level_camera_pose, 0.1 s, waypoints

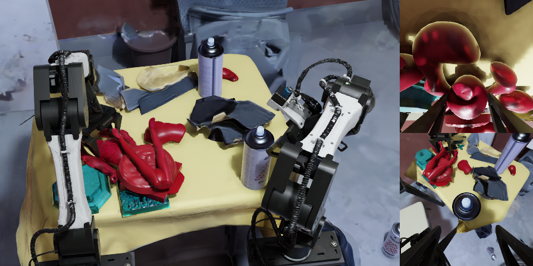R 181 934 792, -59 71 37, 54 1 84, 94. L -240 1087 897, 27 94 -22, 61 1 80, 68. Camera 1125, 0 76 65, 100 0 0
R545734448441571537554501584094 L440772474527594478561501580068

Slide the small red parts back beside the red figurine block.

R545734448440571537554501584094 L437771476527594478561501579062
